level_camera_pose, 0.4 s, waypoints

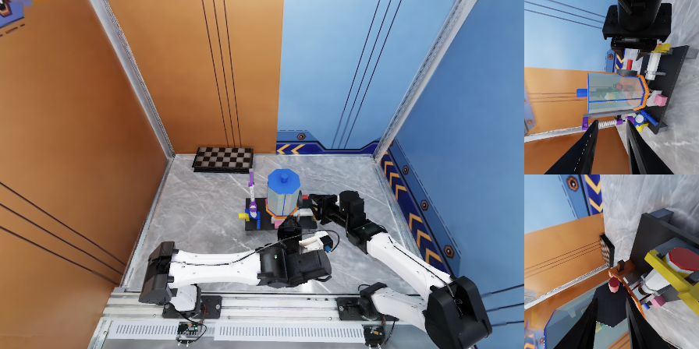R 186 707 457, -52 43 74, 0 86 -50, 36. L 85 622 319, 13 31 94, 11 94 -33, 37. Camera 897, -1 77 64, 100 1 0
R547677364448543574500586450036 L521656330513531594511594467037

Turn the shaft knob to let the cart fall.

R544680368448544573501586449037 L521656330513531594510594467036
